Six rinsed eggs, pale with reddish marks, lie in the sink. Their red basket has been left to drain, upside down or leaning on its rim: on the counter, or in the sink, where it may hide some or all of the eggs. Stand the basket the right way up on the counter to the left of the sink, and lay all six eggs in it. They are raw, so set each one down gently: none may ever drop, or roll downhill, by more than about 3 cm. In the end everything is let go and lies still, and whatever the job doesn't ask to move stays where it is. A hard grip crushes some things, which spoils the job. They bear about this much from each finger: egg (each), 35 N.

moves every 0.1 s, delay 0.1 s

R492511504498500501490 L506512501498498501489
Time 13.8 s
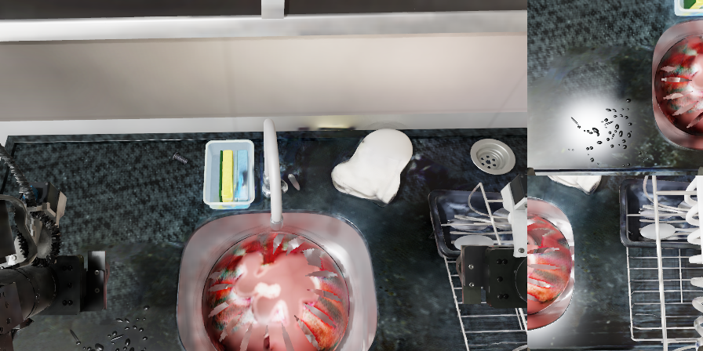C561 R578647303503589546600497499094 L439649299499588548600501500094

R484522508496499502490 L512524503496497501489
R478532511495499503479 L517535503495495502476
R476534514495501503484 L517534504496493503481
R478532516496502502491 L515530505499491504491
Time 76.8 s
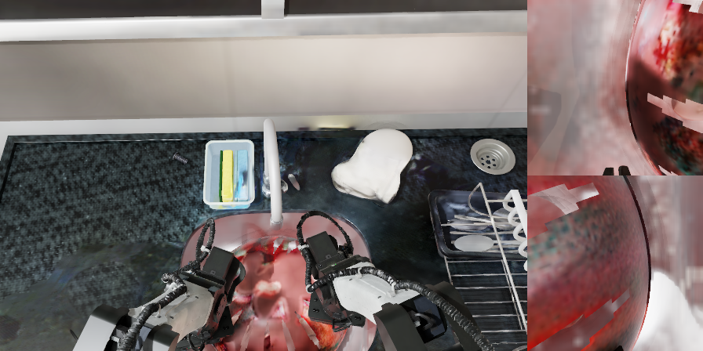C561 R538741308509600502597491479000 L473740296489599499597510524004

R490516497498498506500
R490514498498498506500
R488511499498497506500
R488511499498497506500
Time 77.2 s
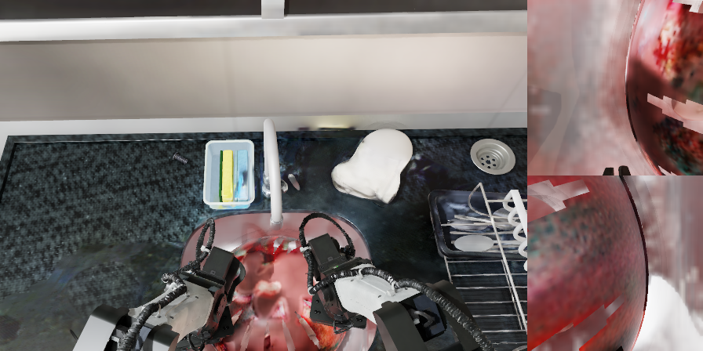C561 R539743307509600502597491479000 L473740296489599499597510524004

R488511499498497506500
R488511499498497506500
R488511499498497506500
R488511499498497506500
R488510499498497506500
R488510499498498506500
R488510499498498506500
R488509499499498506500
R487508500499497506500
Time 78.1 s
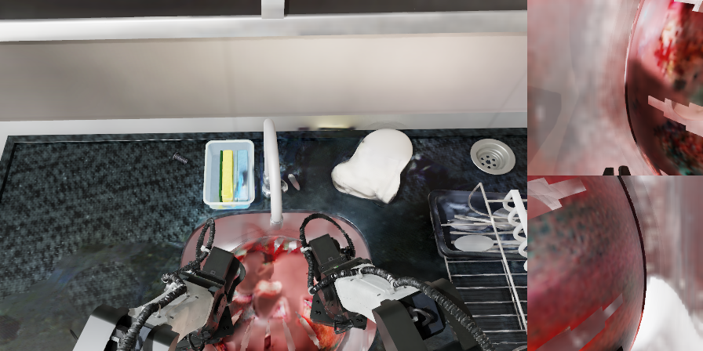C561 R539744307509600501597491479000 L473740296489599499597510524004

R487507500499497506500
R487507500499497506500
R487506500499498506500
R487506500499498506500
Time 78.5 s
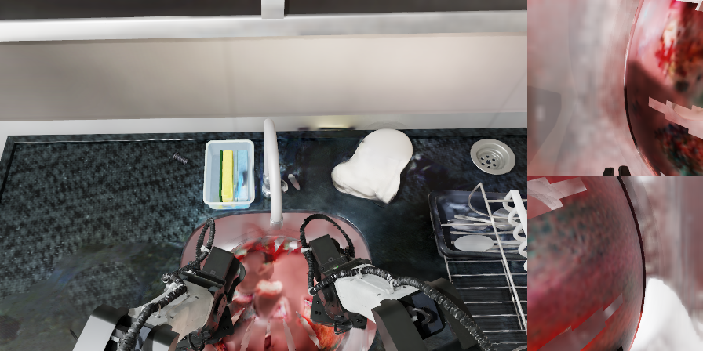C561 R539744307509600501597491479000 L473740296489599499597510524004

R487506500499498506500
R487506500499498506500
R487506500499498506500
R487506500499498506500
R487506500499498506500
R487506500499498506500
R487506500499498506500
R486506502500498506500
R485507503500497506500
R483508505501497506500
R482508507501496506500
R482509507503495507500
R481509508504494508500
R480510509505492511500
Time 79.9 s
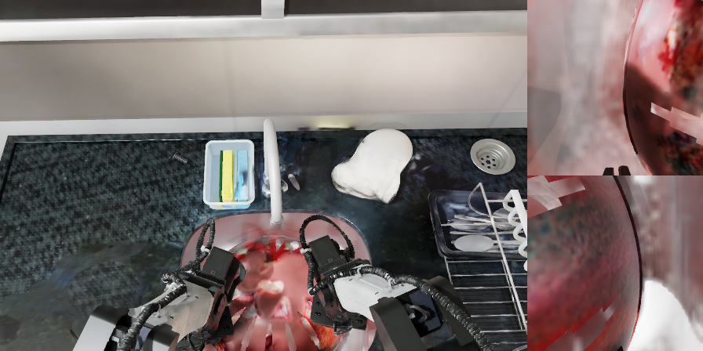C561 R539745307510600501597491480000 L473740296489599499597510524004

R480510509505491513500
R479510510503491515500
R478510511500492516500
R478508511499492516500
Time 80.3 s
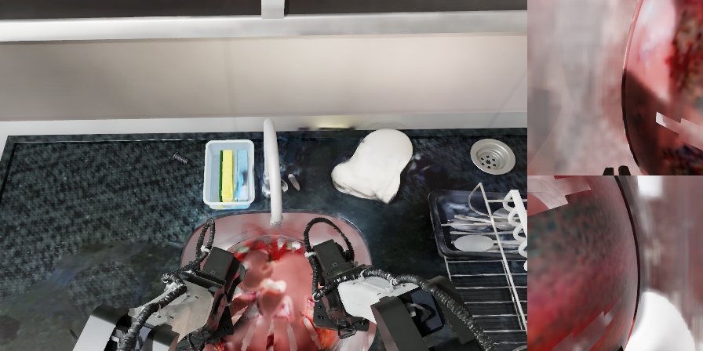C561 R540747307507600502599494484000 L473740296489599499597510524004

R477506511498491515500
R476502512500492514500
R477500512501494512500
R477498512502495511500
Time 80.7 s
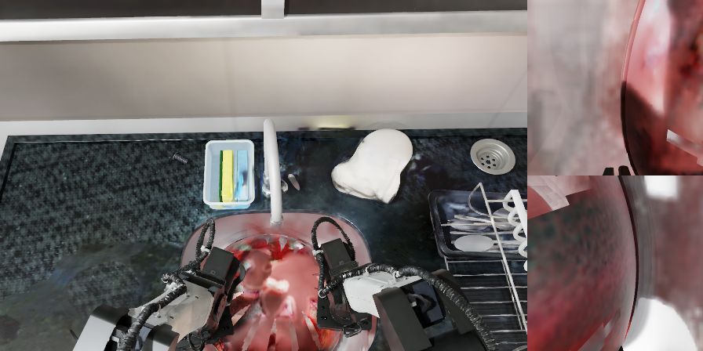C561 R540750306502600499599498488000 L473740296489599499597510524004

R477498513502496510500
R477498513502496510500
R477497513502497510500
R478497513502497510500
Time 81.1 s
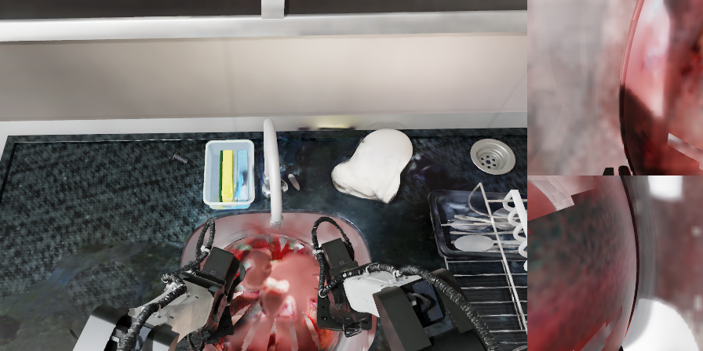C561 R540750306501600499599499489000 L473740296489599499597510524004

R478497513502497510500
R478497513502497509500
R479497513502497509500
R479497513502497509500
R479497513502497509500
R479496513503497509500
R479496513503497509500
R480496513503497509500
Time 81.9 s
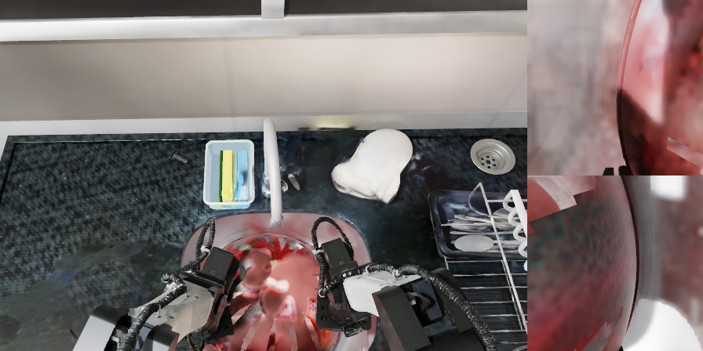C561 R539750306500600498599500489000 L473740296489599499597510524004

R480496513503498508500
R481496513503498508500
R481496513503498508500
R481496513503498508500
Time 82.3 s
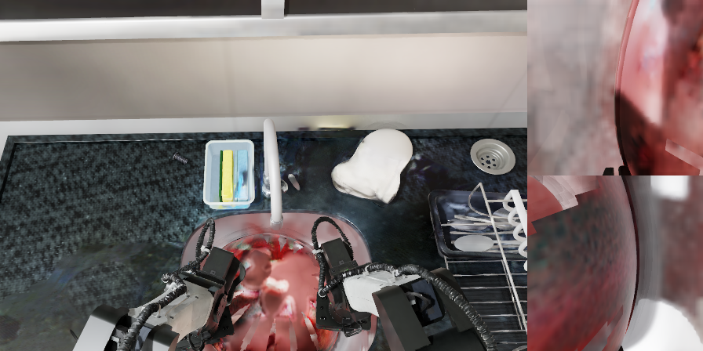C561 R539750306499600498599501490000 L473740296489599499597510524004

R482496513503498508500
R482496513503498508500
R482496512503498507500
R483496512503498507500
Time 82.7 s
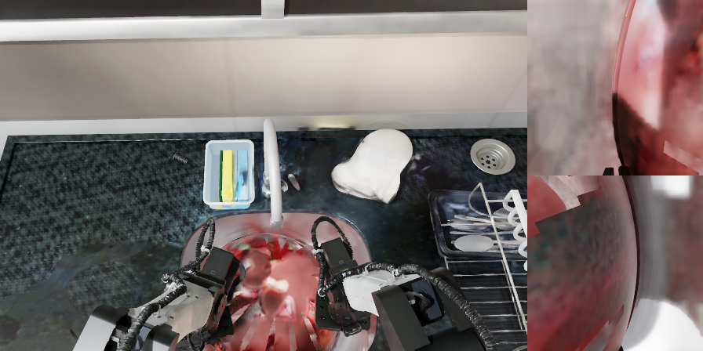C561 R538750306498600498599501490000 L473740296489599499597510524004

R484496513503498507500
R484496512503498506500
R484496512504498506500
R485496512504498506500
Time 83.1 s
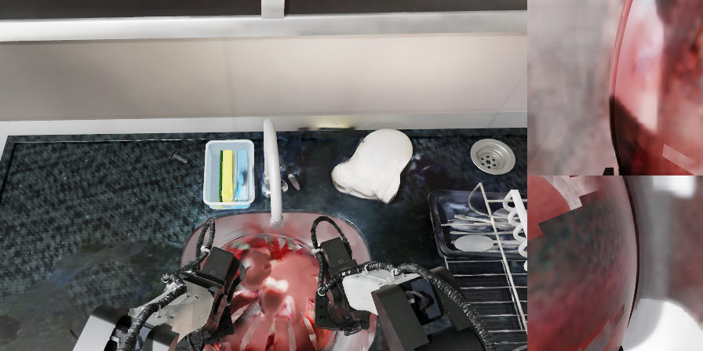C561 R538751306497600497599502490000 L473740296489599499597510524004

R485496512504498506500
R486496512504498506500
R486496512504498506500
R486496512504498505500
R486496512504498505500
R486496512504499505500
R487496512504499505500
R488496512504499505500
R488496512504499505500
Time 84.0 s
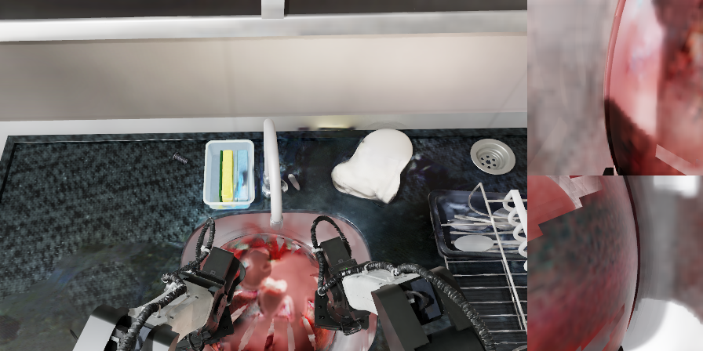C561 R537750306496600497599503490000 L473740296489599499597511524004

R488496512504499504500
R488496511504499504500
R488498512505499506500 L499502501499504499500
R487500512506499508500 L496503502497509498500
R487501512507499509500 L495505502496510498500
R487503512507499510500 L495506502496510498500
R487504512508499511500 L497509500495508498500
R487504512508499511500 L498511497495506499500
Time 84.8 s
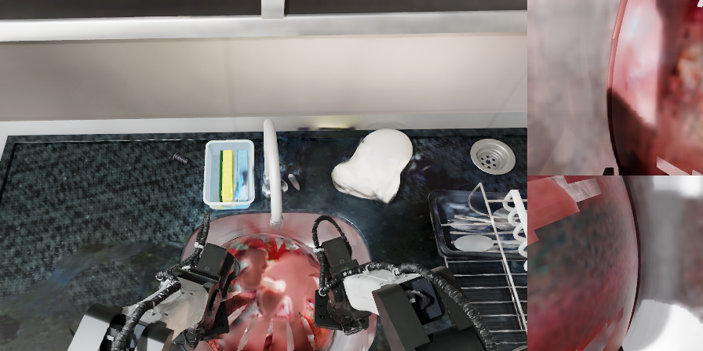C561 R537751307494600498599506490000 L471740298489599500598510517004

R486503511507499510500 L498513497495504500500
R486503510506499509500 L497515495494503500500
R485502509506499508500 L497515496495502501500
R485503509506498508500 L497514498495501501500
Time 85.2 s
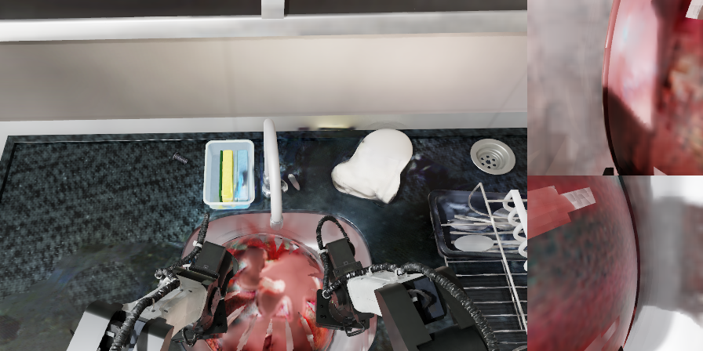C561 R537752308491600500599509490000 L470740298489599499598511514004

R486502508505499507500 L500512499496501499500
R486502508505499507500 L501510500497501498500
R487502507505499507500 L504509500498502495500
R487502507505499506500 L507508501499502493500
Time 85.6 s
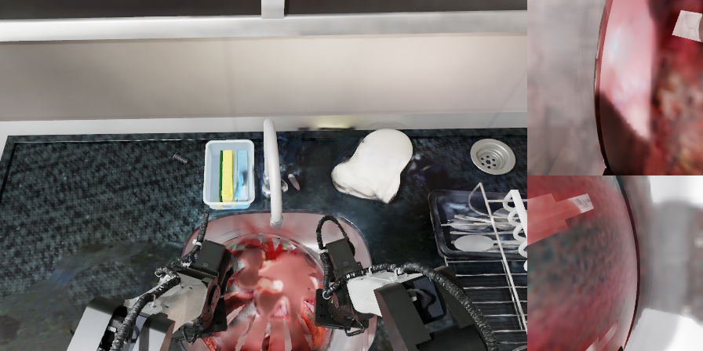C561 R536752308490599501599510490000 L470741299489599499598511514004

R488502506504499506500 L509507501500502492500
R488502506504499506500 L510506502501502491500
R488502506504499505500 L513505504502502490500
R488502505504499505500 L516504505503502488500
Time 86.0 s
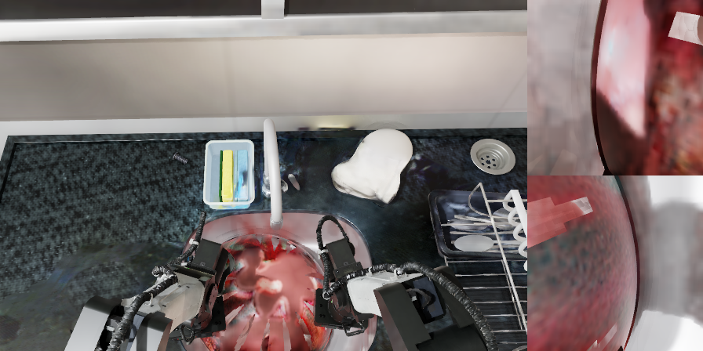C561 R536752308489599502599511490000 L470741299492600498599509514004

R488502505504499505500 L517503504504503487500
R488502505504499505500 L517503505504503488500
R488502505504499505500 L517503505504503489500
R488501505504499505500 L516504505503502491500
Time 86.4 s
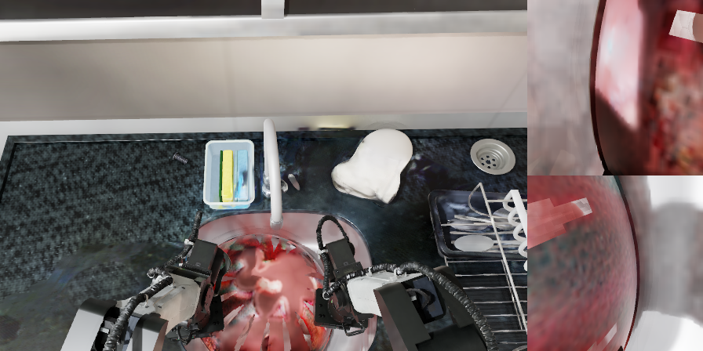C561 R536752308489599502599511490000 L470741299495600499599505514004

R488501505504499505500 L515504505503502491500
R488501505504499505500 L515504505503502491500
R488501505503499505500 L515504505503502491500
R488501505504499505500 L515504505503502492500
R488501505504499505500 L515503505503502492500
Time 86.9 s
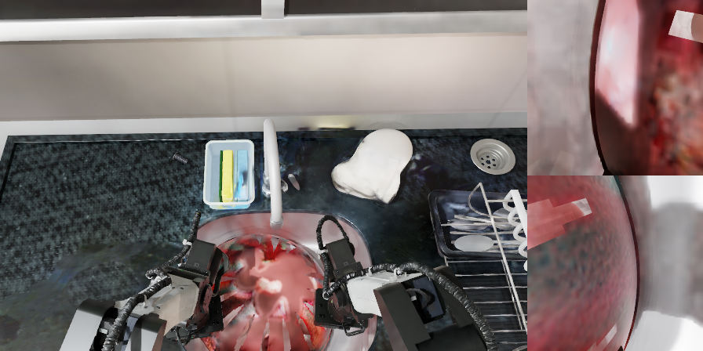C561 R536752309489599502599511490000 L470741299496600499599504514004

R488501505503499505500 L515503505503502492500
R488501505503499505500 L515503505503502492500
R488501505503499505500 L515503505502502493500
R488501505503499505500 L515503505502502493500
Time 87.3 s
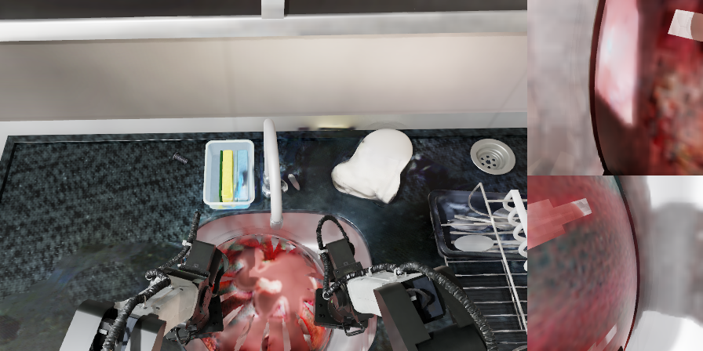C561 R536752309489599502599511490000 L470741299496600500599504514004

R488501505503499505500 L515503505502502493500
R481498507505500508500 L509500504500503498500
R475495508506500510500 L503497503498504503500
R469493509507501513500 L499494503497505506500
R464491511508501515500 L495491503497505510500
R460489511508501516500 L492492500496505511500
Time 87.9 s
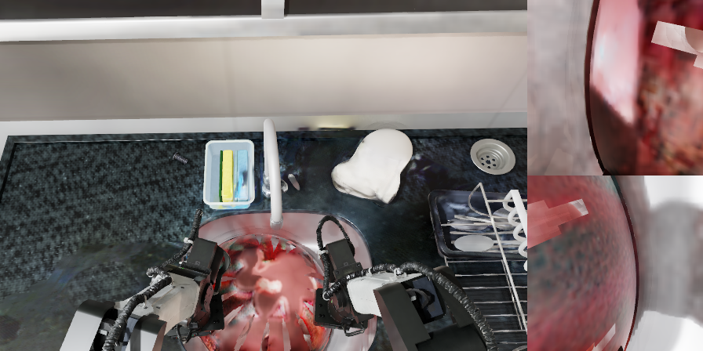C561 R536752309489599503599511488000 L471740300496600500599504512004

R456486512509500518500 L489493496495504511500
R456485512509499518500 L489494495495503509500
R457485512509499518500 L491494495495502507500
R461485511508499517500 L494493498496502506500
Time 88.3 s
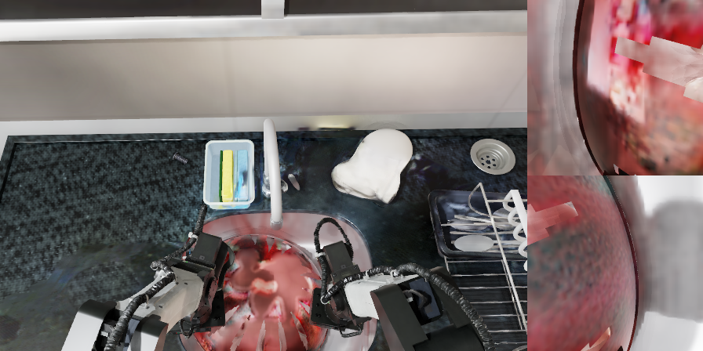C561 R534752309486599505598514484000 L470738301491600499599509510003

R464485511508498516500 L496492500497501505500
R466485510508498515500 L496492501498501504500
R467486509508498515500 L497494500498501503500
R468486507508498514500 L497495500498501503500
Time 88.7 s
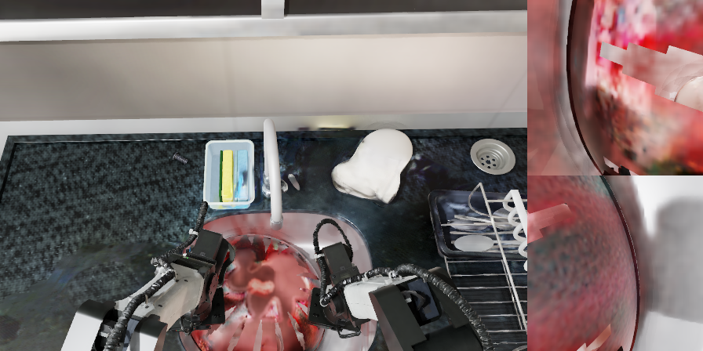C561 R532753309484599506597517482000 L470736302490599498599510510003

R469486506507498514500 L497495500498501503500
R470487504506498514500 L498495501498501503500
R471488502506498513500 L498496501498501503500
R473490500505498513500 L498496501499501503500
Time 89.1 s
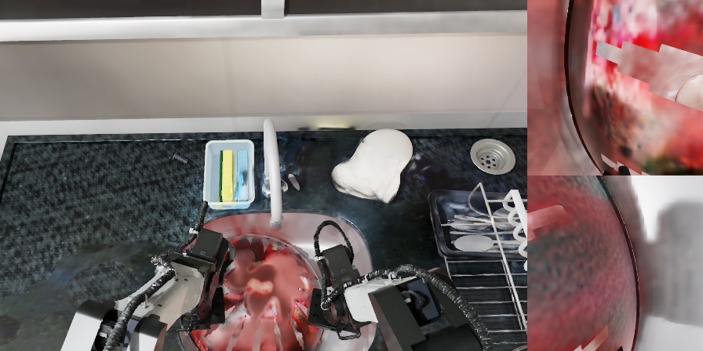C561 R532753309483598508596519481000 L470736302490599497599510510003

R474491498504499513500 L498497500498501503500
R475490498503498512500 L498498500498501503500
R474490499503498512500 L498498499498501503500
R474489499502498512500 L497501496498501503500
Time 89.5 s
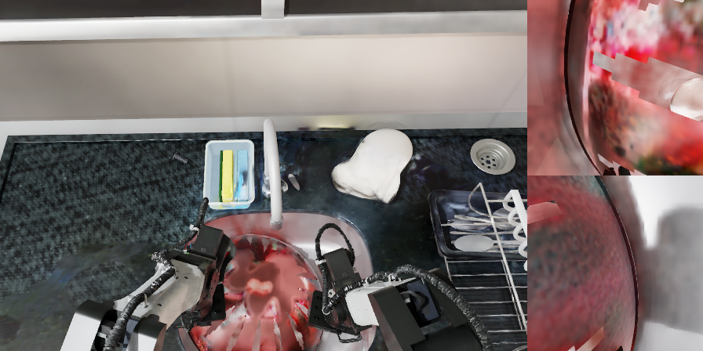C561 R532754309482598509596520480000 L470735303490599498599510510003

R474489499502498512500 L496502494497501503500
R474489499502498512500 L496503495498501503500
R474489499502498512500 L496503497
R474489499502498512500 L497503498
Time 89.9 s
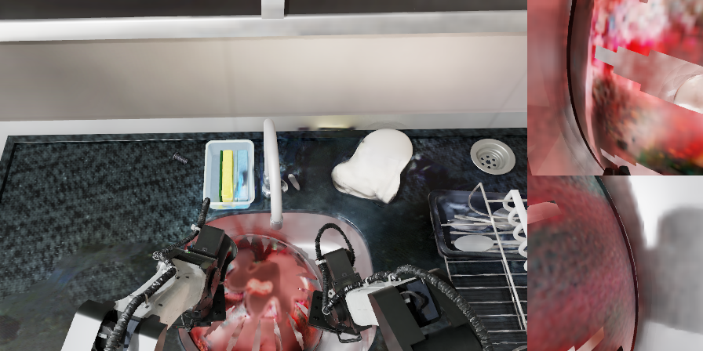C561 R532754309482598509596520480000 L470734302488599497599512508003

R474489499502498512500 L498503498
R474489499502498512500 L499503498
R474489499502497512500 L500503498
R474489499502497512500 L500503498
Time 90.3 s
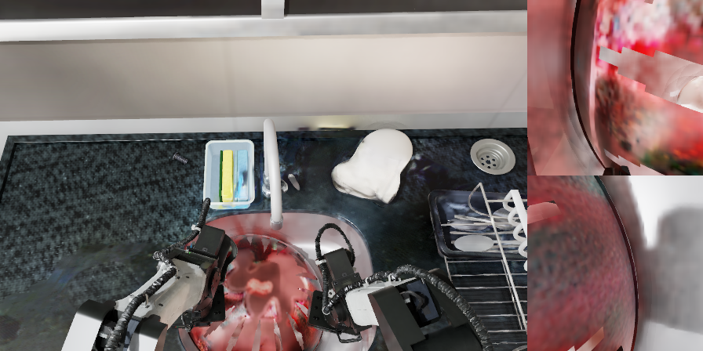C561 R532754309482598509596520480000 L469734302487599497599513508003

R474489499503497512500 L500502499
R474489499502498512500
R474489499502497512500
R474489499502497512500
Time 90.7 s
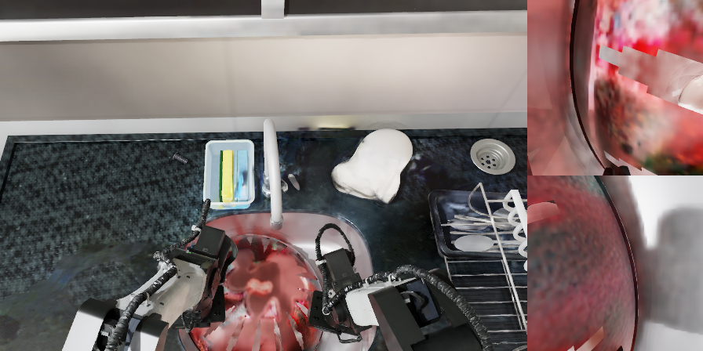C561 R532754309482598509596520480000 L469735302487599497599513508003

R487495494501500508500 L511501499501504499500
R500502488499502504500 L521502498502508498500
R504504486498503503500 L523502498503509497500
R514509482496504499500 L528504499503510495500
R526514477494506494500 L538505499504512491500
